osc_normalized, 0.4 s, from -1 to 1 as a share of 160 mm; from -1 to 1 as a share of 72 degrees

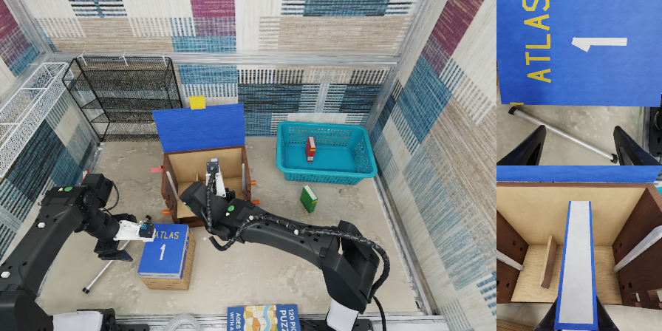R 338 20 195, 82 9 -56, 11 -99 0, 24. L 204 250 140, -1 -31 -95, -100 6 0, 69. Camera -115 -61 876, 63 -1 -78, -2 -100 0

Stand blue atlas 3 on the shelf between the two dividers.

[0.134, -0.068, -0.013, 0.004, 0.002, -0.010, 1.00, 0.000, 0.000, 0.000, 0.000, 0.000, 0.000, -0.54]
